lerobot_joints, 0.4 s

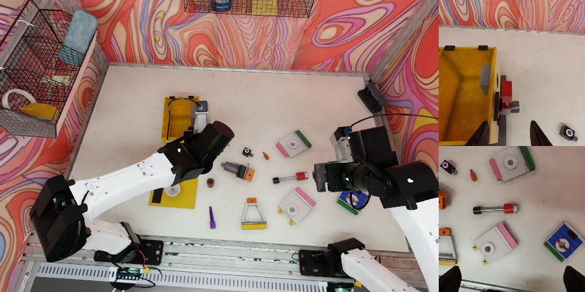R joints 18 54 66 -75 3 7, 196 -250 217, 43 8 -90, 17 -99 0, 91. L joints -50 81 59 -21 -43 -35, 330 95 196, 86 5 -51, 7 -100 3, 40. Camera -87 24 853, 48 3 -88, 6 -100 0
{"right_j1.pos": 17.6, "right_j2.pos": 54.4, "right_j3.pos": 65.6, "right_j4.pos": -74.8, "right_j5.pos": 2.8, "right_j6.pos": 7.1, "right_grip.pos": 100, "left_j1.pos": -49.8, "left_j2.pos": 81.5, "left_j3.pos": 59.1, "left_j4.pos": -21.2, "left_j5.pos": -43.4, "left_j6.pos": -35.2, "left_grip.pos": 43}

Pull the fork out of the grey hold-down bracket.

{"right_j1.pos": 17.6, "right_j2.pos": 54.4, "right_j3.pos": 65.6, "right_j4.pos": -74.8, "right_j5.pos": 2.8, "right_j6.pos": 7.1, "right_grip.pos": 100, "left_j1.pos": -49.0, "left_j2.pos": 82.7, "left_j3.pos": 59.1, "left_j4.pos": -19.6, "left_j5.pos": -44.9, "left_j6.pos": -34.3, "left_grip.pos": 43}
